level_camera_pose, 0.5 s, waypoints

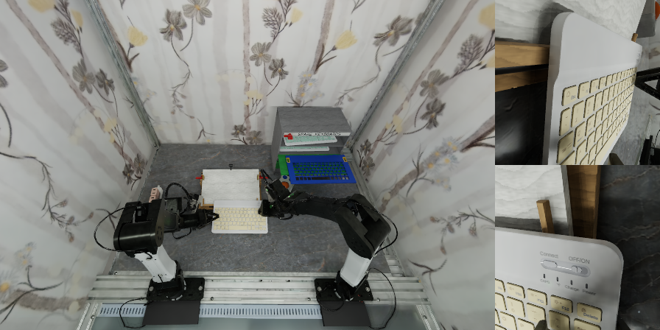R 90 847 406, -39 89 23, 92 38 7, 40. L -133 850 378, 83 44 33, 49 -87 -6, 41. Camera 878, 1 78 63, 100 -2 0
R523712352461589523592538507040 L467713344583544533549413494041

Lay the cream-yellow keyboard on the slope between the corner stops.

R522709353443580519582556511040 L471703345592525529529405491026
